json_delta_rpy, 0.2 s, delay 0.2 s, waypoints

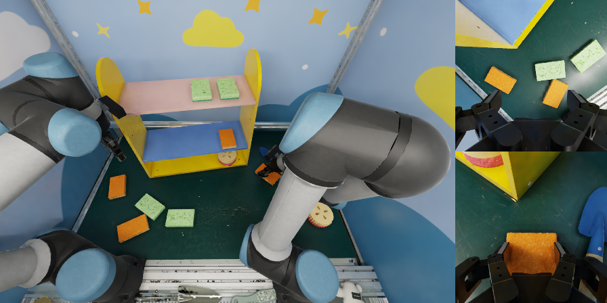R 469 -256 21, 34 37 -86, 74 -68 0, 56. L 330 311 328, 2 0 -100, -64 -77 -1, 85. Camera -49 -58 800, 63 -1 -78, 0 -100 2

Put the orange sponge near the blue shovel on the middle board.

{"right": {"position": {"x": -0.2, "y": 1.2, "z": 7.4}, "rotation": {"roll": -0.1, "pitch": 0.1, "yaw": 0.0}, "grip": 0.18}, "left": {"position": {"x": 0.0, "y": 0.0, "z": -0.1}}}
